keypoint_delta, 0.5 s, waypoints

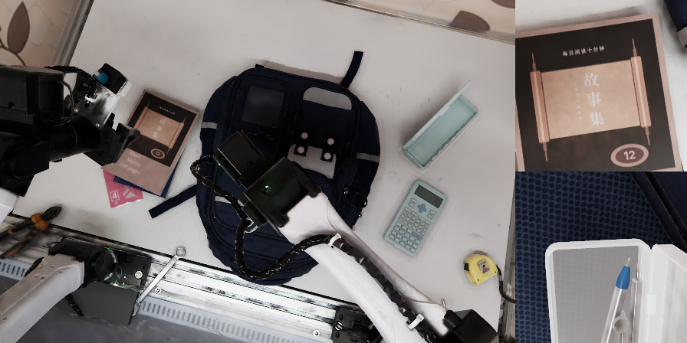R 29 642 74, 4 98 17, 73 -15 67, 26. L -248 580 181, 28 87 40, 83 -1 -56, 53. Camera 749, 0 99 17, 100 0 0

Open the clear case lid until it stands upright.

R509521502499502495505500502 L500500500504500497496501502
